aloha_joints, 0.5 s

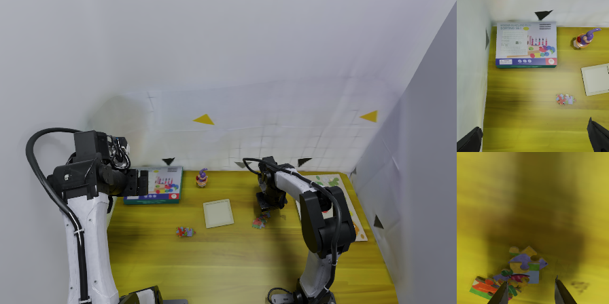R joints 12 108 69 -52 1 0, 323 -164 35, 0 0 -100, 21 -98 0, 38. L joints 13 77 99 -84 6 11, 276 273 325, 48 0 -87, 1 -100 0, 92. Camera -77 23 903, 62 -4 -78, -5 -100 2
[0.218, 1.343, 1.728, -1.466, 0.112, 0.188, 1.00, 0.204, 1.883, 1.210, -0.904, 0.012, -0.004, 0.42]

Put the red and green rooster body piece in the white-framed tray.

[0.218, 1.343, 1.728, -1.466, 0.112, 0.188, 1.00, 0.231, 1.905, 1.150, -0.837, 0.022, 0.035, 0.41]
